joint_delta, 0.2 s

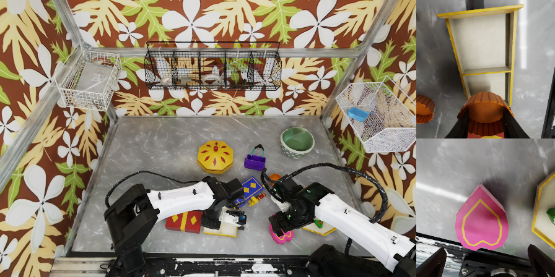R joints 31 65 42 -67 0 11, 133 -218 78, -1 0 -100, 35 -94 0, 91. L joints -59 100 68 -57 -1 43, 159 46 57, 1 1 -100, -98 21 -1, 39. Camera -117 59 888, 63 0 -78, 0 -100 0

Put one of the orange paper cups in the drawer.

R500500500500500500501 L495525481539498490507
